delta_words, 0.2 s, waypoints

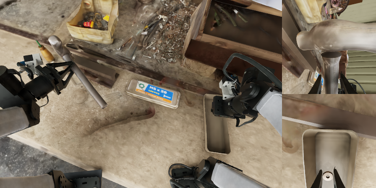R 312 516 200, 3 97 25, 99 0 -14, 17. L -225 412 309, 59 13 80, 21 -98 1, 29. Camera 562, 4 89 46, 100 -4 0

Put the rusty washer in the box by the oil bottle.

R right 1 down 13 away 1 tipnear 1 close 17 L right 0 tipaway 0 close 29
